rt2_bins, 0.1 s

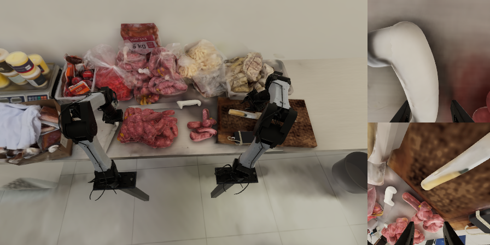R 330 -384 146, 24 38 -89, -77 -48 -41, 36. L 335 340 16, 0 -1 -100, 5 -100 1, 49. Camera -190 -36 915, 49 -2 -87, -4 -100 -1

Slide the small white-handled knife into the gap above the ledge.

0 128 128 128 128 128 128 157 128 128 128 128 128 128 120
